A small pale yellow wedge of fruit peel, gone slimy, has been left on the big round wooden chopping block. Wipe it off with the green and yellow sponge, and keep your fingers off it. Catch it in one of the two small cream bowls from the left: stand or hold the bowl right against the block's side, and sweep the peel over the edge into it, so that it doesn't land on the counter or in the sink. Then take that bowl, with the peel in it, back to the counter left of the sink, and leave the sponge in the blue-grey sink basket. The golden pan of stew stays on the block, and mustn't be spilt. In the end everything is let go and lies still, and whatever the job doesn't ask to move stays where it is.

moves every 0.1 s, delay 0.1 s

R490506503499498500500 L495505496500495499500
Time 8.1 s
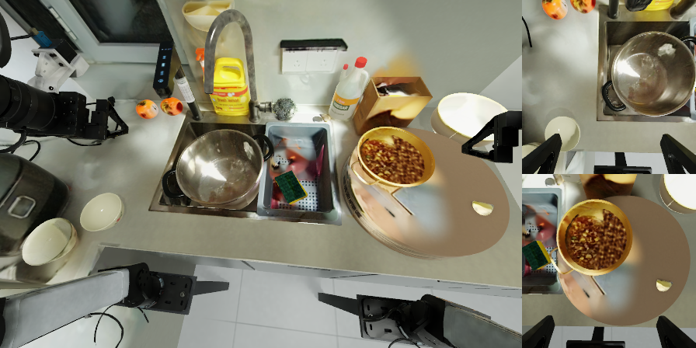C560 R596572297502590543600502490095 L419570315503589546600501491095

R481512506498496500500 L491510492500490497500
R470519509497494499500 L485515487501484495493
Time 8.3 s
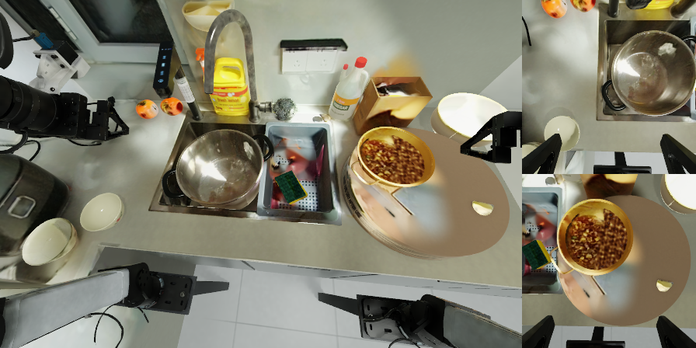C560 R594573297501590543600502492095 L419571315503589545600500493095

R467520510498494499500 L482513486503480495493
R467520511499495498500 L481512486504479495492
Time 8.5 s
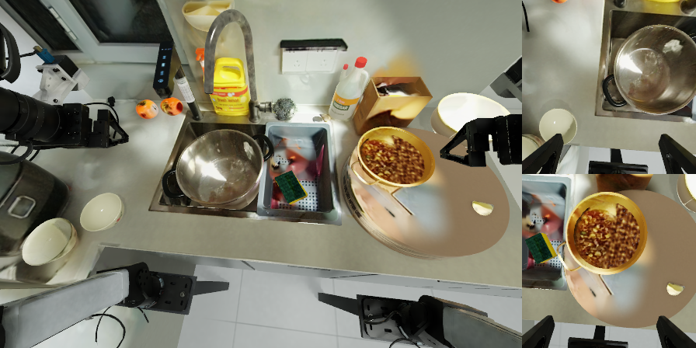C560 R588577299499592539600502498095 L417575312501590543600498501090

R469518512500496498500 L481512488504479494495
R469518513501497498500 L480513489504478494494
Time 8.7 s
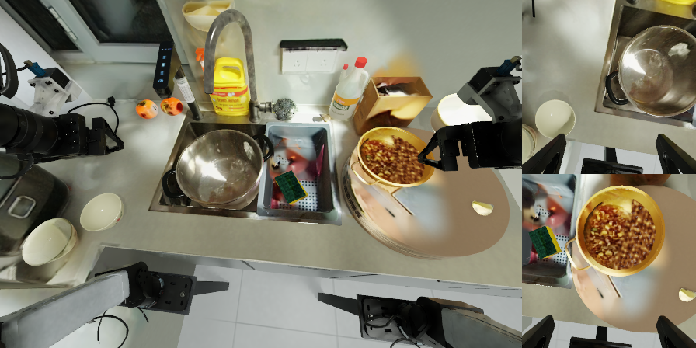C560 R582581300497593537600502504095 L414578309499590543599496511085

R468518514500497499500 L481514489504478494500
R468520515500497499500 L482513489504478494494
